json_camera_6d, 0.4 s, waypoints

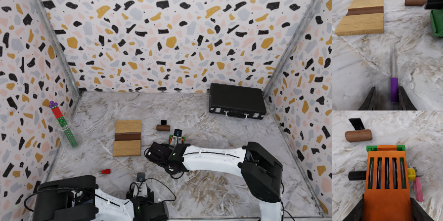R 39 184 856, 9 -3 100, 98 16 -9, 61. L -105 319 826, -7 -31 95, 100 1 8, 34. Camera 848, 3 -66 -75
{"right": {"position": [0.039, 0.184, 0.856], "rotation": [0.152, -0.987, -0.047, 0.984, 0.156, -0.086], "gripper": 0.061}, "left": {"position": [-0.105, 0.319, 0.826], "rotation": [0.038, -0.952, -0.303, 0.997, 0.014, 0.080], "gripper": 0.034}}

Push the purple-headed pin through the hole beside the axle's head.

{"right": {"position": [0.039, 0.184, 0.857], "rotation": [0.144, -0.989, -0.040, 0.985, 0.147, -0.088], "gripper": 0.021}, "left": {"position": [-0.097, 0.322, 0.831], "rotation": [0.022, -0.960, -0.279, 0.999, 0.010, 0.046], "gripper": 0.034}}
